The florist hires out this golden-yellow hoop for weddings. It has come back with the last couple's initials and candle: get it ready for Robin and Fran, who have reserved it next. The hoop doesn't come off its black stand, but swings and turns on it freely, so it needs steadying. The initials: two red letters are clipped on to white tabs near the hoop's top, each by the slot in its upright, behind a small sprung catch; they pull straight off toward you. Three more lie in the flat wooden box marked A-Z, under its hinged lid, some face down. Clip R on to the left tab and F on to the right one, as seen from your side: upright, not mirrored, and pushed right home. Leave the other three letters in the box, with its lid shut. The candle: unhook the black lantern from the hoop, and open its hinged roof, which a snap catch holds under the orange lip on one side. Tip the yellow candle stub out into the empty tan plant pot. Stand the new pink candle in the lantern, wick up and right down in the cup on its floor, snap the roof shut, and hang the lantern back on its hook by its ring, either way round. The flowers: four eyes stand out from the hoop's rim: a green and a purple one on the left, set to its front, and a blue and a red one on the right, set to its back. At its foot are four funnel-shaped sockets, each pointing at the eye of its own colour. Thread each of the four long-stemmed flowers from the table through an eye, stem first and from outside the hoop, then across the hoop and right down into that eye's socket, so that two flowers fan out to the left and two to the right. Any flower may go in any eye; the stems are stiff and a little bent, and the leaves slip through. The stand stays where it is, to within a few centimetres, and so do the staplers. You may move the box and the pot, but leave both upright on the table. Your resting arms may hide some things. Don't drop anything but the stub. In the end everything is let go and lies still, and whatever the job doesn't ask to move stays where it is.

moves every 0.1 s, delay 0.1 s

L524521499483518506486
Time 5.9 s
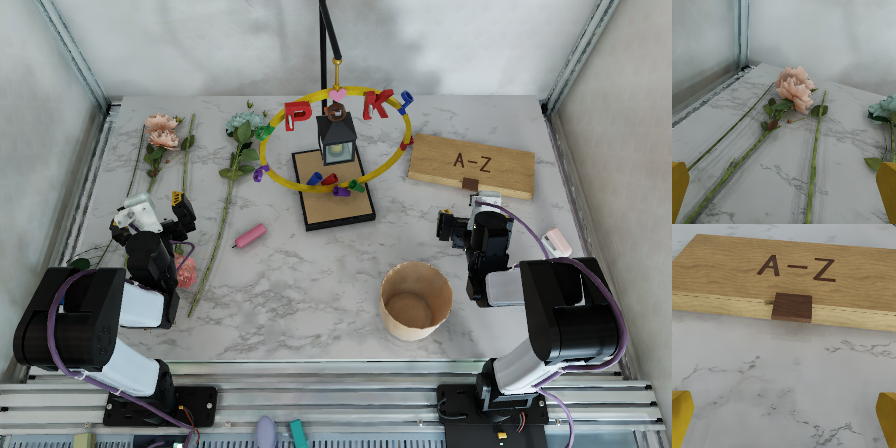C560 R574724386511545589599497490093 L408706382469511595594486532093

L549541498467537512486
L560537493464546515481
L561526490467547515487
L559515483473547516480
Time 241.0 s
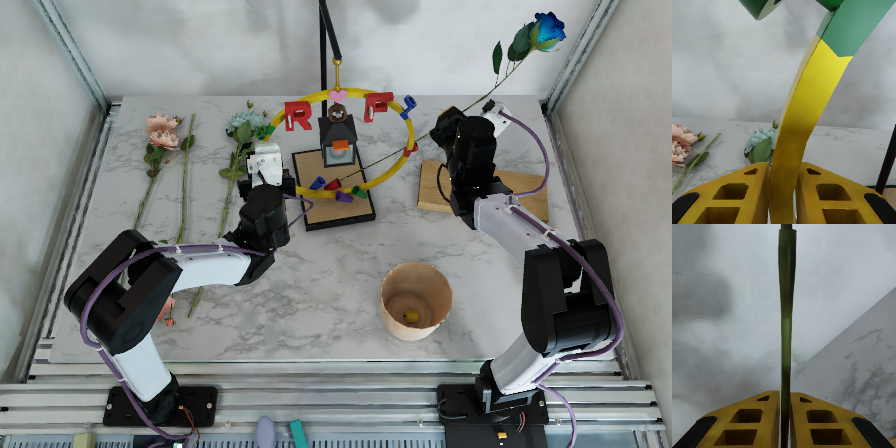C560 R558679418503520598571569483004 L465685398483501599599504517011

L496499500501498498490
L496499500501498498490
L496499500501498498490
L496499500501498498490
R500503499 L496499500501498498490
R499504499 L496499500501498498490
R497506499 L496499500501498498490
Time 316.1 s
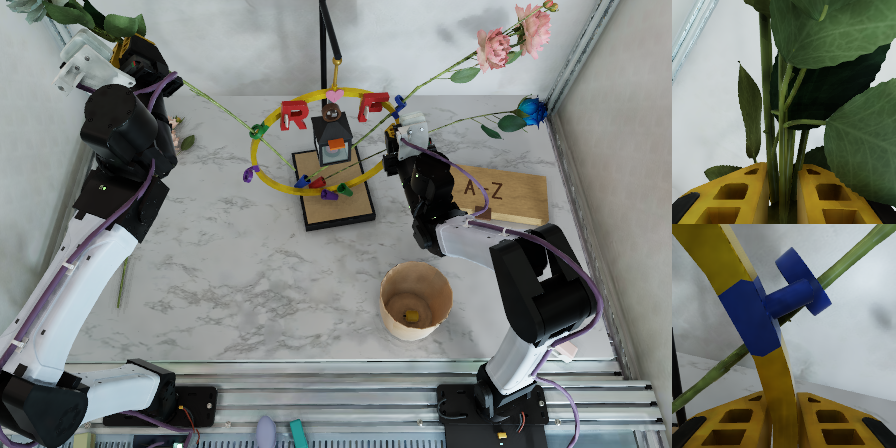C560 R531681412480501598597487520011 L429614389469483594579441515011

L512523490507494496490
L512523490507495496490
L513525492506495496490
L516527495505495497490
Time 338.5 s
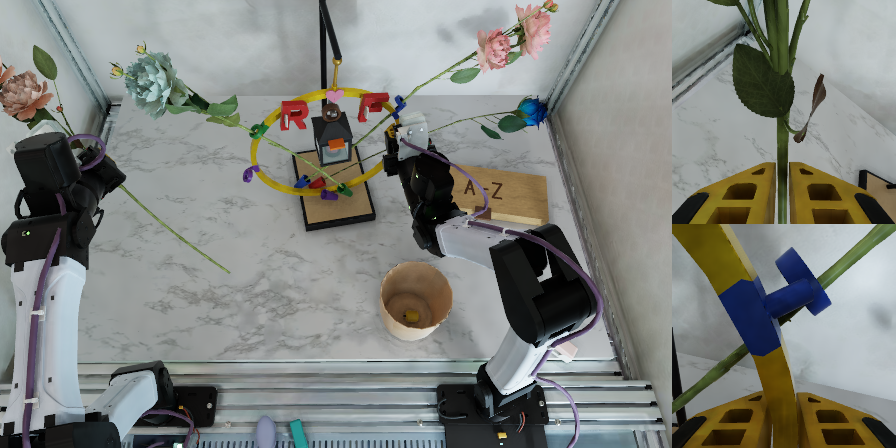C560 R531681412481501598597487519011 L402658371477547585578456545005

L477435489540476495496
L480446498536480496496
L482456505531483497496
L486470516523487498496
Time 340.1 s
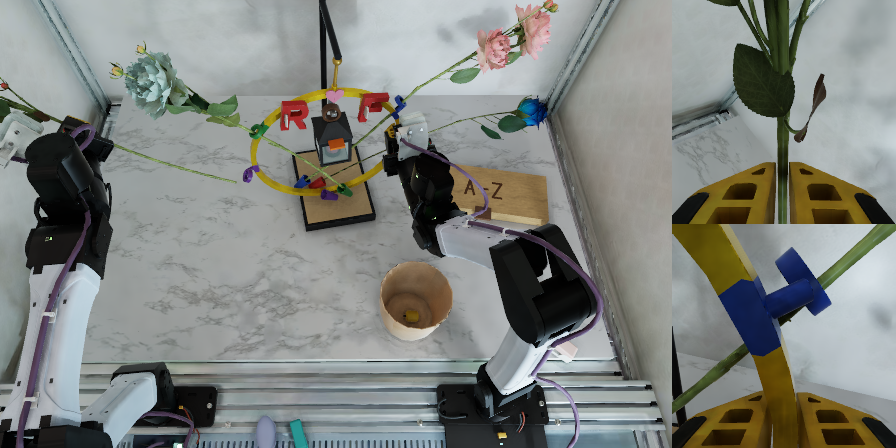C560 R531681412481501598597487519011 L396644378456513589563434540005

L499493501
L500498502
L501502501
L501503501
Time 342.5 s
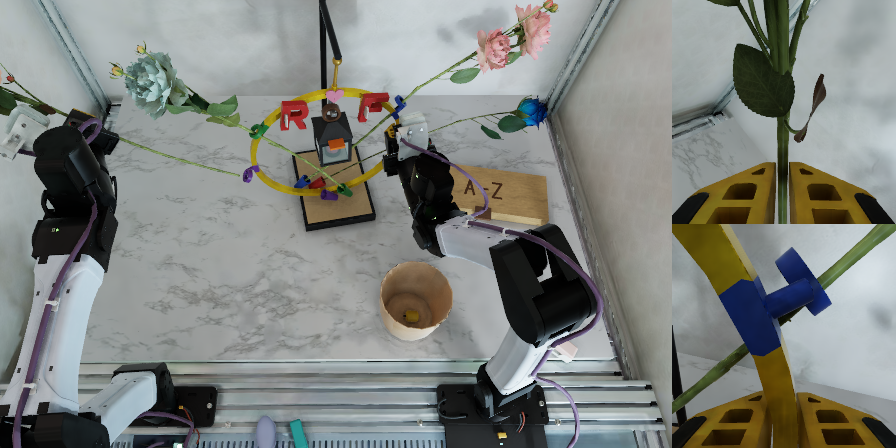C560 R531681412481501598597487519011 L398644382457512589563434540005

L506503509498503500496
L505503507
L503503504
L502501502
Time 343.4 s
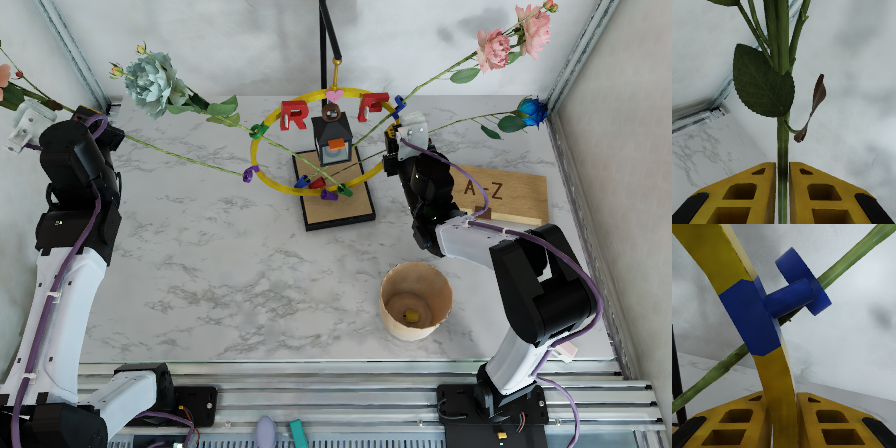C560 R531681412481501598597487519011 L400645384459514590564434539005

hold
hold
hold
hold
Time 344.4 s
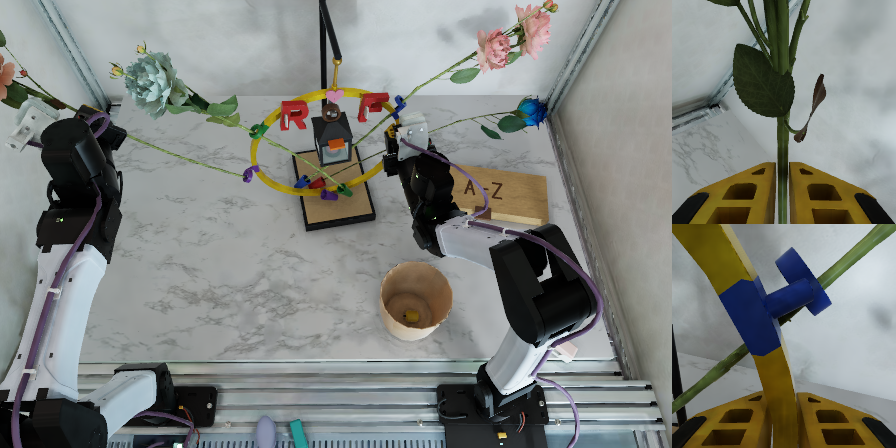C560 R531681412481501598597487519011 L400646385460515590565435539005

L504498504
L504499504500501500496
L504501504
L504502504
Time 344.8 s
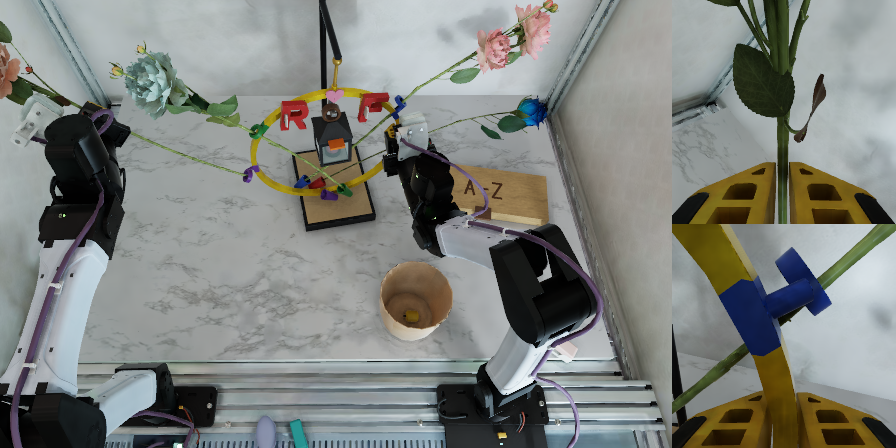C560 R531681412481501598597487519011 L402646387462516591565435539005

L505502505499501500496
L505502505
L504502505499501500496
L504502503
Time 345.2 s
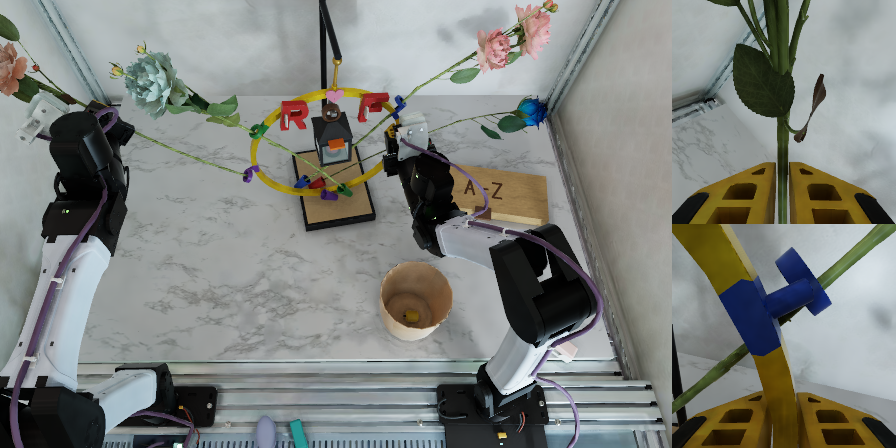C560 R531681412481501598597487519011 L403647388463517591566435539005

L504503504
L505504505499501500496
L504504504
L502502503
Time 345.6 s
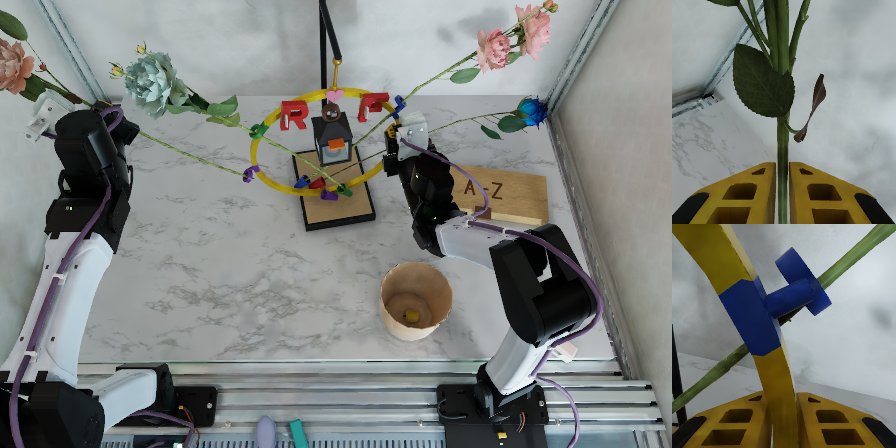C560 R531681412481501598597487519011 L404648389464518592566436539005

hold
hold
hold
hold
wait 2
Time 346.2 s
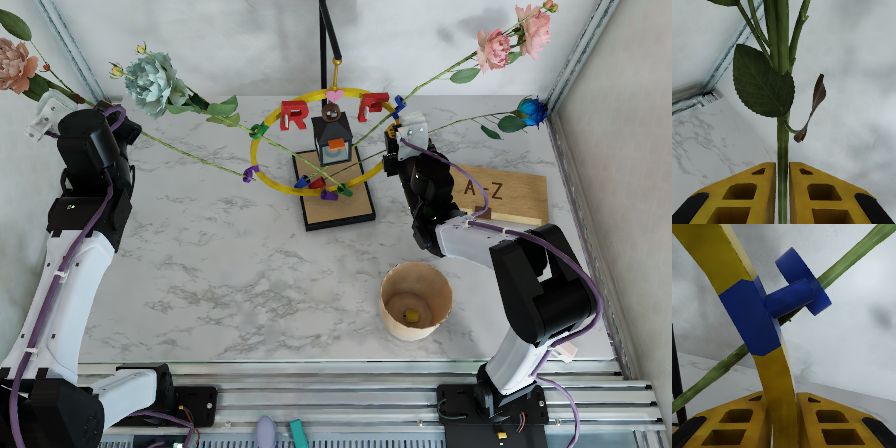C560 R531681412480501598597487520011 L405649390465519592567436539005

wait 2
L506502498
L512505497502498500496
L520512494503496500496
L522520490504493500496
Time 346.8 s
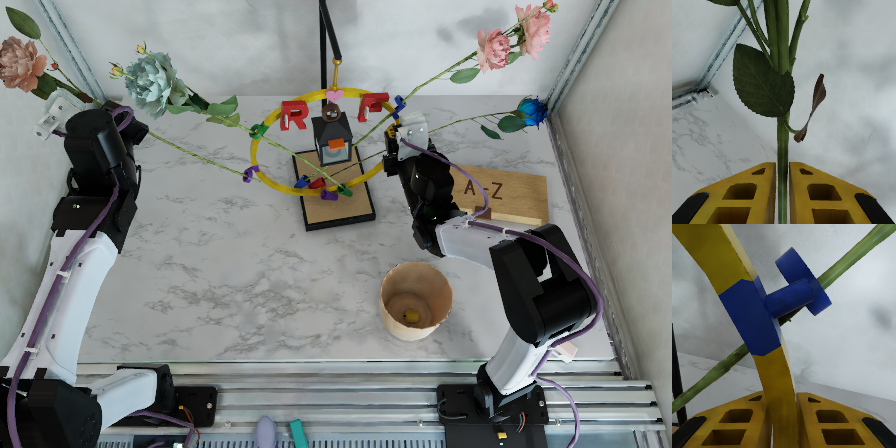C560 R531681412480501598597487520011 L409649391466518592568437537005

L524526487505491499496
L520522484507489498496
L518519483508488498496
L516519484508487497496
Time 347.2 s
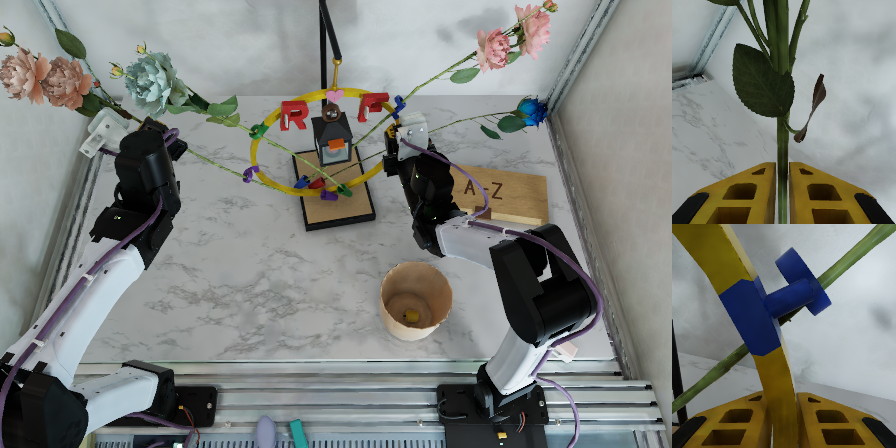C560 R531681412480501598597487520011 L420657389466517592569438537005

L516520486508487497496
L516523490507487497496
L510521494505490497496
L506519495505491497496
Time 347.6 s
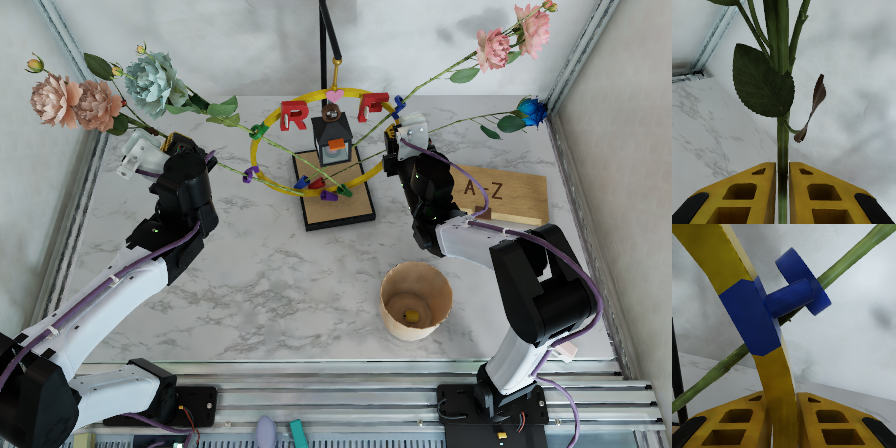C560 R531681411480501598597487520011 L431663386460512591567437538005

L502516495505492497496
L505517495504493497496
L504515496503494497496
L502514496502495497496
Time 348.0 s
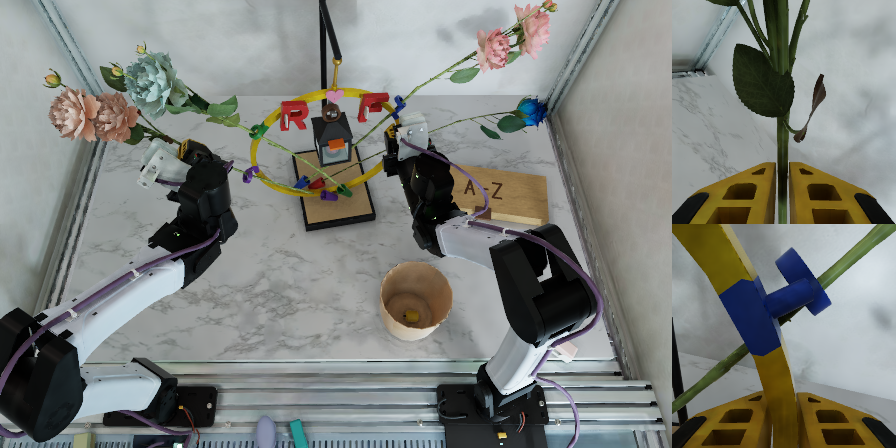C560 R531681412480501598597487520011 L434666386456509589566435539005

L501513497502496497496
L502513497502497497496
L501513498502497497496
L501513498502498497496
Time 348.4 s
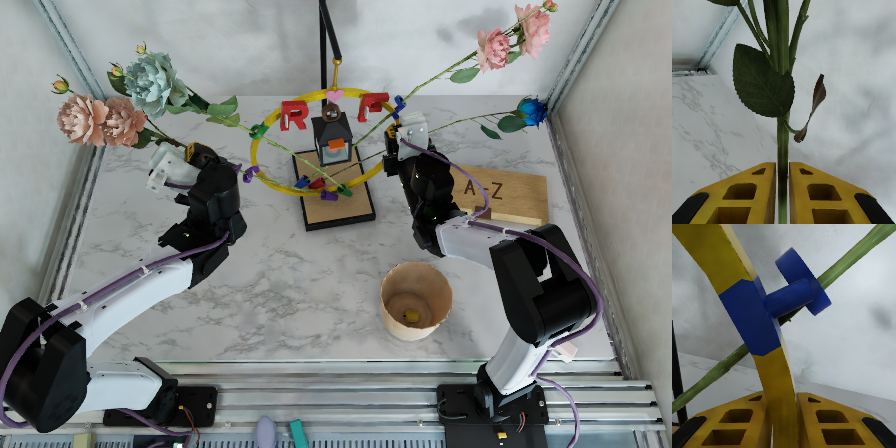C560 R531681412480501598597487520011 L436668386454509588565435540005

L502513498501498497496
L503513498501498497496
L502512498501498497496
L500510498501498497496
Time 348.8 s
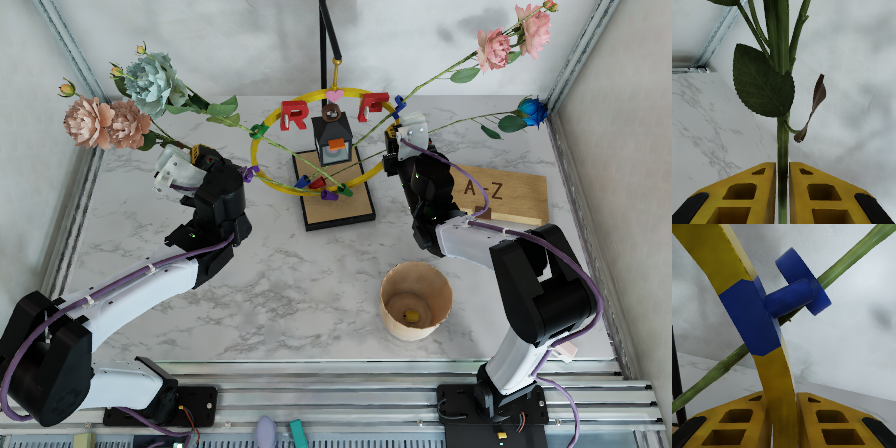C560 R531681412481501598597487519011 L438670386454508588565435540005

L498508497501498497496
L497508497501498498496
L497508497501498498496
L497508497501498498496
L497507498
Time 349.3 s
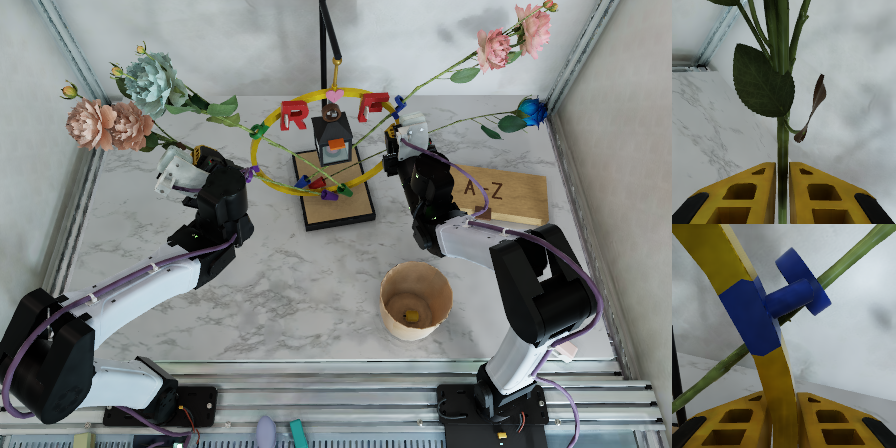C560 R531681412481501598597487519011 L438671386453508588564435540005

L498506498
L498505499
L498504499
L499504499
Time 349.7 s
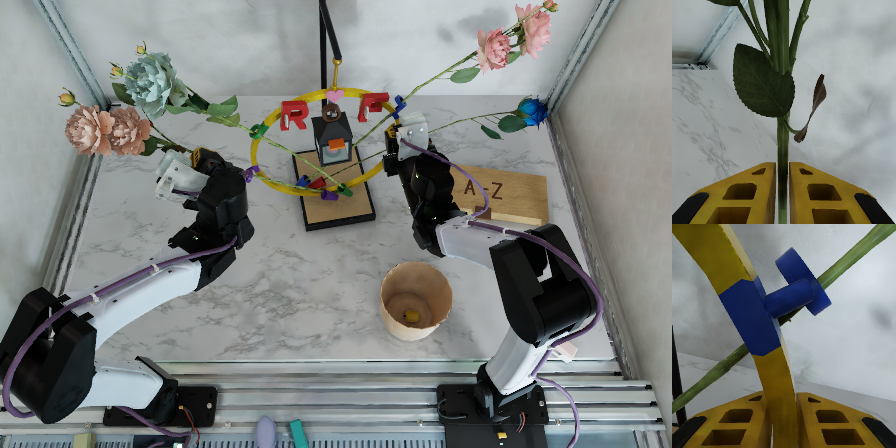C560 R531681412481501598597487519011 L438672386453508588562432539005

L499503500
L499502500
hold
hold
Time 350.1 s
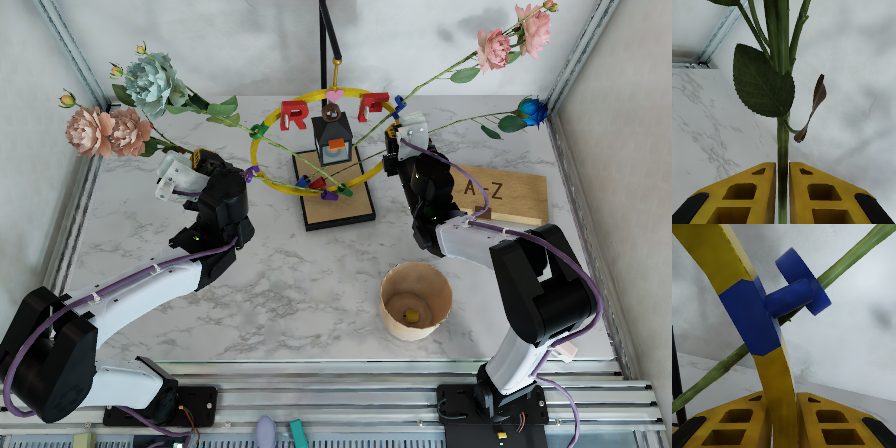C560 R531681412481501598597487519011 L438672386452508588562432540005

hold
L500502500
L502503500
L504504502498501501496
L506505503
L507504504498502501496
L508502504
L508503504
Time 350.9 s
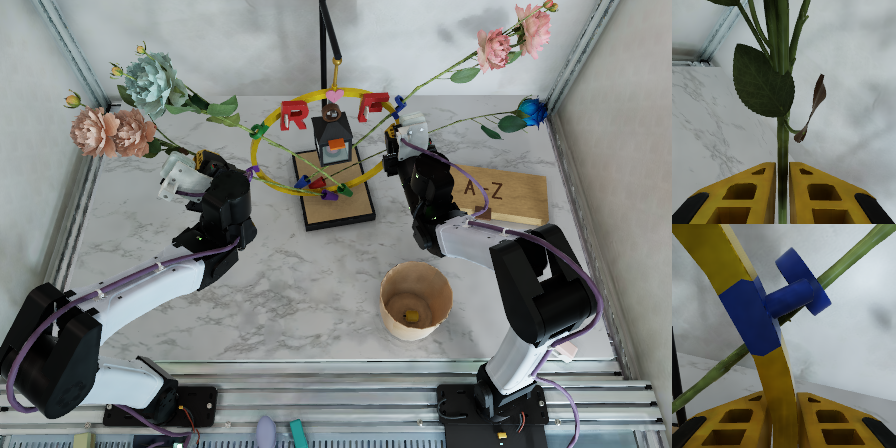C560 R531681412481501598597487519011 L439674386453509588563433541005

L509504504
L508503504
L507504503
L506504501500500501496
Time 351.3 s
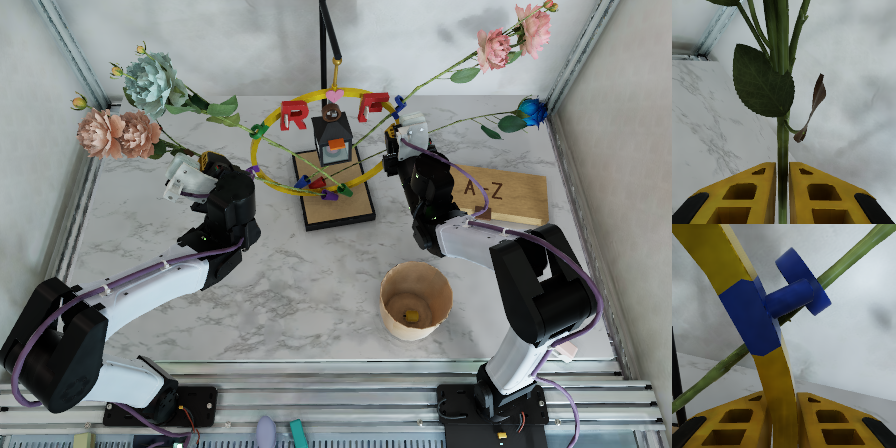C560 R531681412481501598597487519011 L441676387454509588562433540005

L506504501
L506505500
L505507500500499500496
L504507499
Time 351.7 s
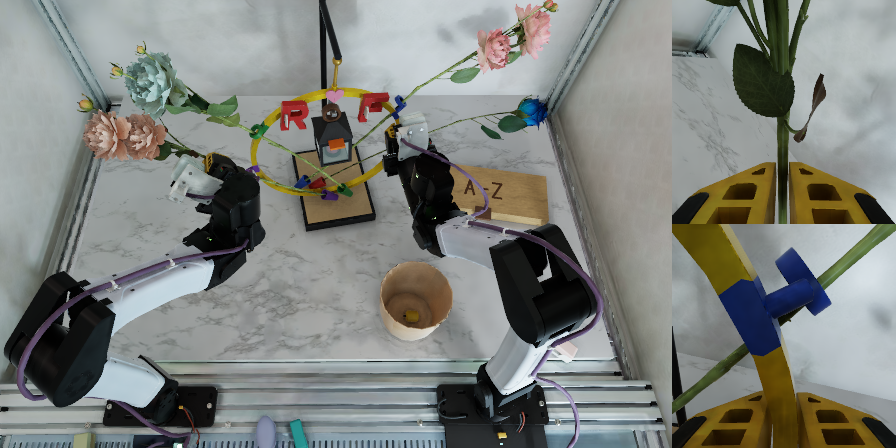C560 R531681412481501598597487519011 L442677387454509588562433540005

L504508499
L504509499
L504509499500499500496
L503507499
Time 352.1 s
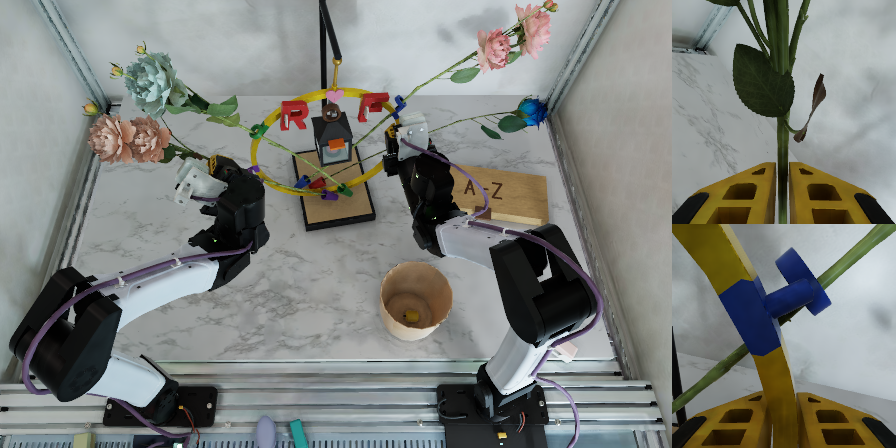C560 R531681412481501598597487519011 L444678387453509588562432539005

L501506499
L501506500
L501506500
L501506500
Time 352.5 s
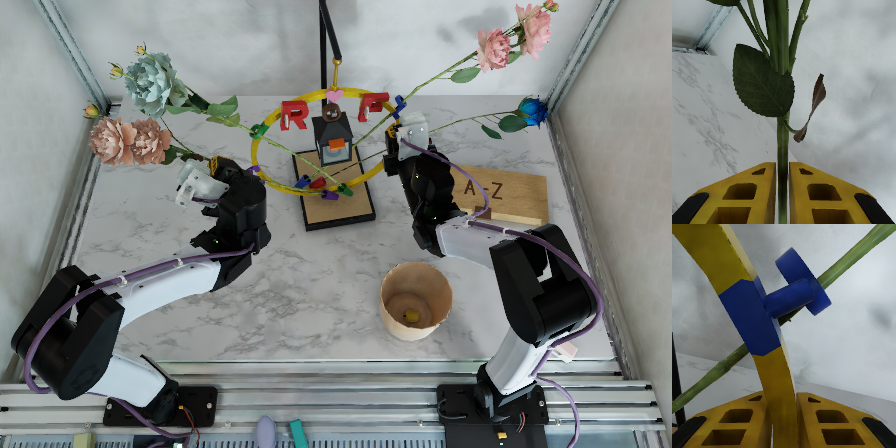C560 R531681412481501598597486519011 L444679387453508588561431539005

L501506500
L501505500
L501505500
L501504500
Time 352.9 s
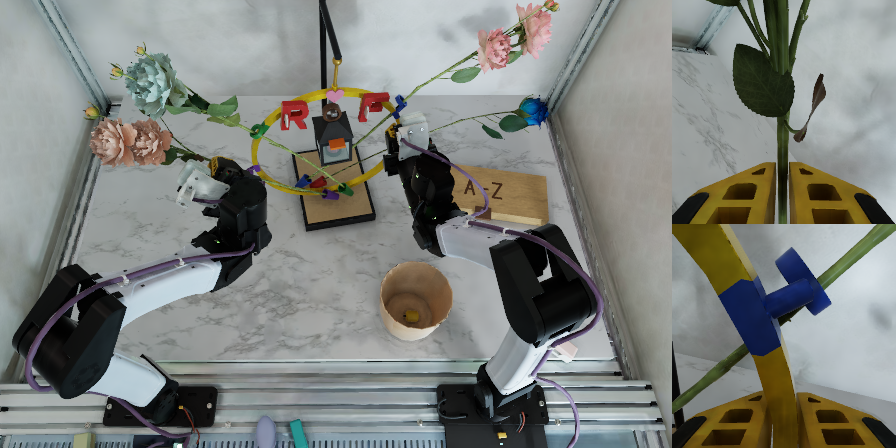C560 R531680412481501598597486519011 L444679387453508588561431539005

L500504500
L500504500
L500504500
L501503500
L501503500
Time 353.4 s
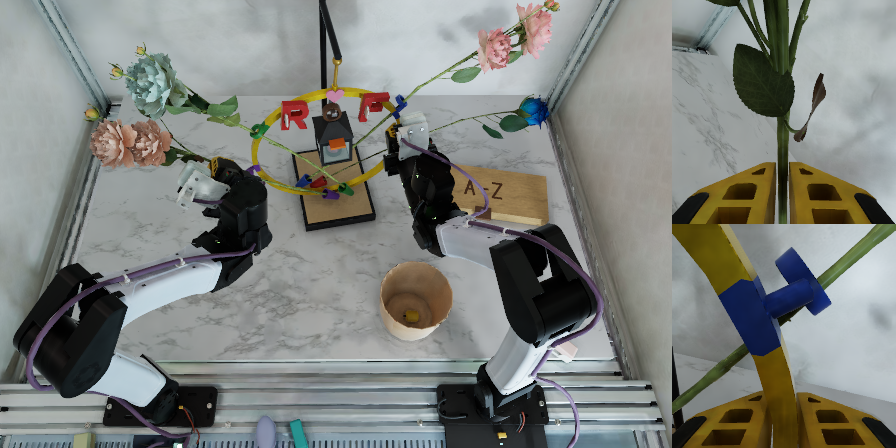C560 R531680412481501598597486519011 L444679387452508587560431539005

L501503500
L501503500
L501502500
L501502500
L501502500
L501502500
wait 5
L501501500499501501532
L501501500499501501532
L500499500500500499521
R504497502 L500488501505500495500
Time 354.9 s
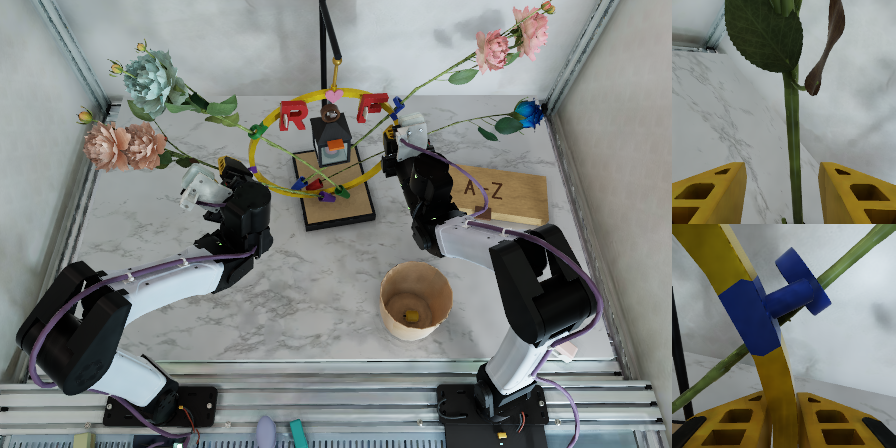C560 R530681411479502598597489521011 L444683386452511587564436543035

R506496502503502497490 L500484502507500494500
R507495502503502497491 L500484502507500494500
R507495502503503497491 L505485488506499495500
R507495502503503497491 L510486473505498496500
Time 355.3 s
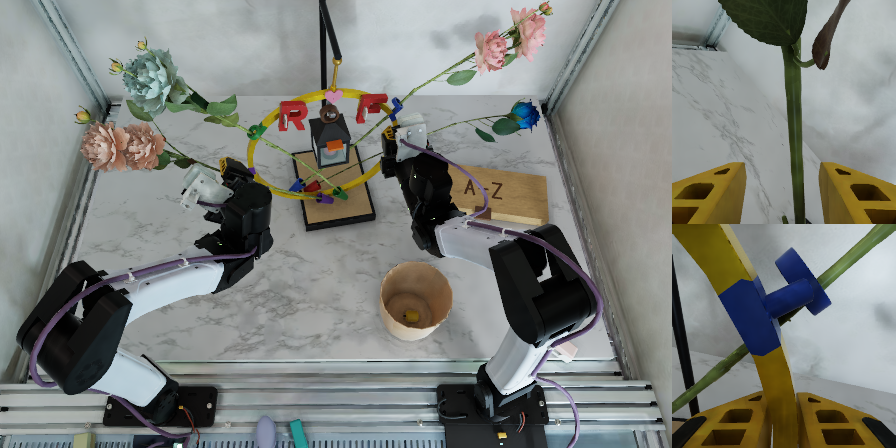C560 R529682411478503597597490522011 L445684386453511588565437543035

R508495503503503496533 L518486462503505497506
R508495503503503496533 L518491455500510499506
R507495502504503494523 L504502451497516502500
R501495500504501491500 L494509448496520504500
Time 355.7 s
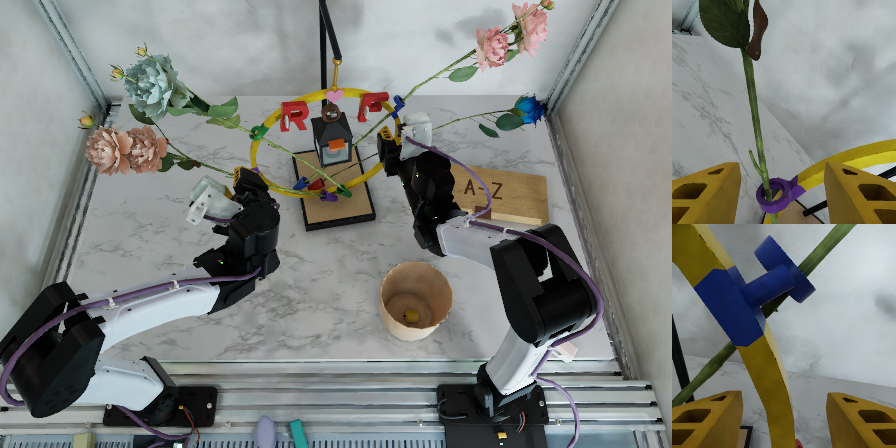C560 R531682412480503598598496520042 L454678376465509593567433532041

R502496484504501490500 L486507451499520501500
R505497469503501490500 L486499455501520499500
R508502454502501490500 L493500473501514500500
R507505448500500489500 L499506488498508503500
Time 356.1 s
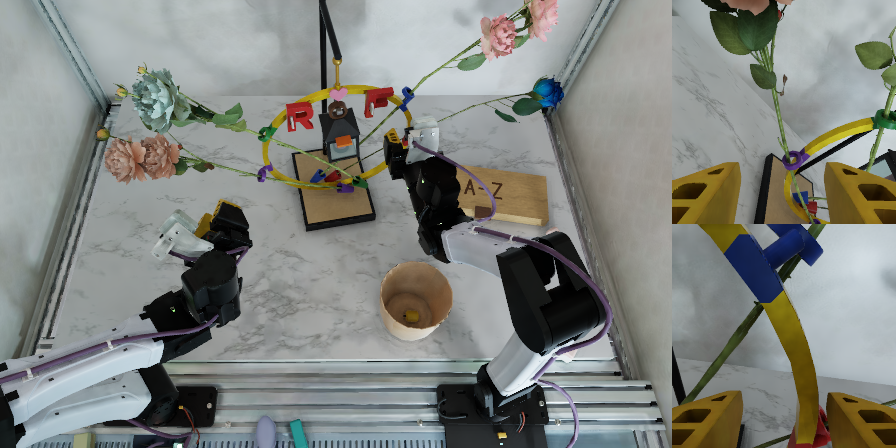C560 R535680407483501599599496517042 L448676359484507598568428516041

R507511444499500488500 L504512498496504506500
R509516442496501487500 L505515500495502507500
R506513439498499488500 L503511500497502505500
R503508438500497489500 L502509500498501504500
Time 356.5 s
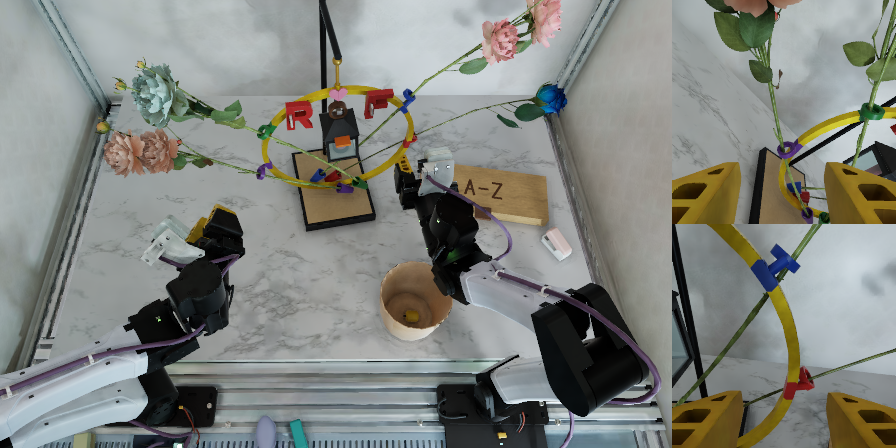C560 R538678388484498599599497516042 L448676357488507599568428513041

R500512459499497489500 L501507500498501503500
R498517481497498487500 L500505500
R497525498494500485500 L500502500
R495530501493499484500
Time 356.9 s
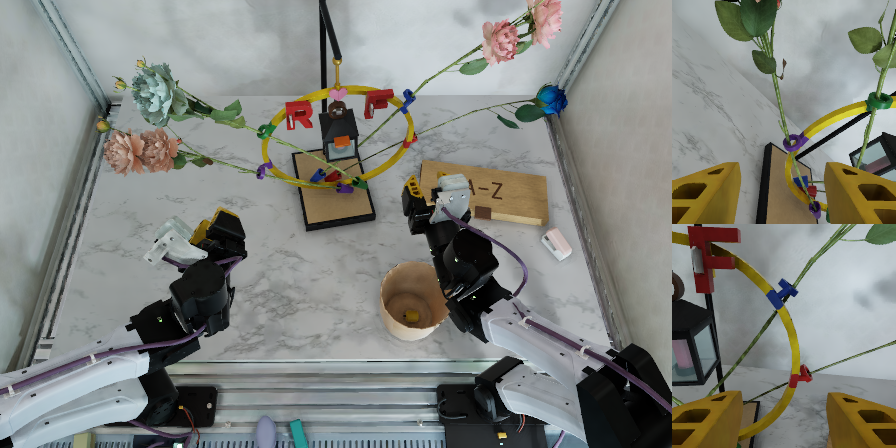C560 R540673375482492598598499518042 L449678357489509599571431514041

R494528500493499485500
R494527500493499485500
R494524500494499487500
R496516500497499490500
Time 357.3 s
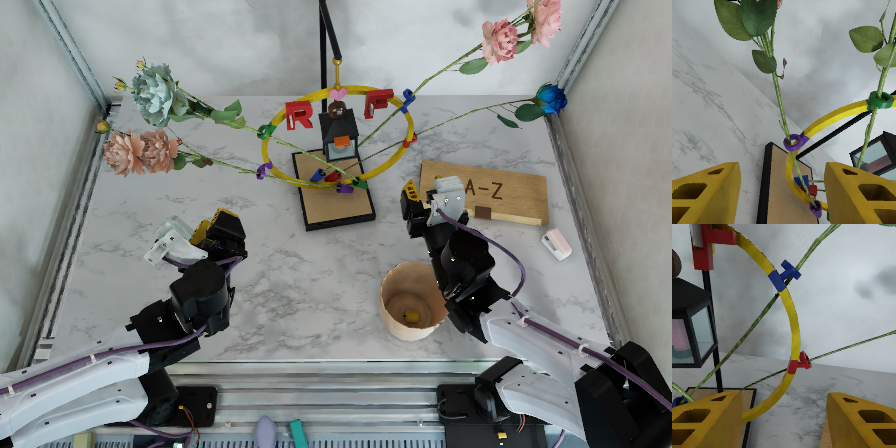C560 R540676375482496598598495518042 L449678357489509599571431514041

R498508500499499493500
R499501500500500496500
R499497500
R499496500
